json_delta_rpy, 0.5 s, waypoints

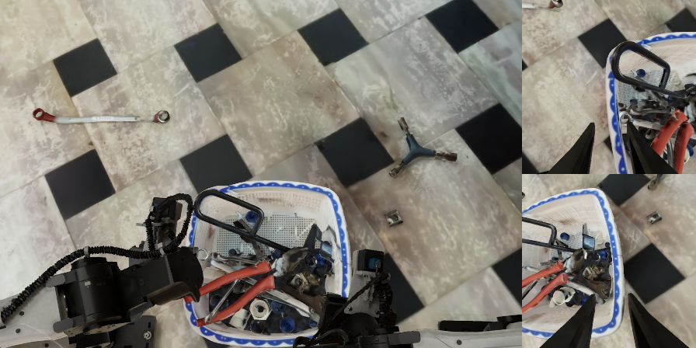R 57 -78 121, 52 11 -85, -10 -98 -19, 43. L 135 191 110, 52 -17 -84, -14 -98 12, 41. Camera -10 3 884, 35 7 -94, 2 -100 -6

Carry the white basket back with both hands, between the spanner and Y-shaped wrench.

{"right": {"position": {"x": 1.9, "y": -4.9, "z": -1.2}, "rotation": {"roll": -0.7, "pitch": -1.3, "yaw": -0.4}, "grip": 0.45}, "left": {"position": {"x": 9.7, "y": -5.1, "z": 6.7}, "rotation": {"roll": -3.1, "pitch": -3.9, "yaw": 2.4}, "grip": 0.43}}
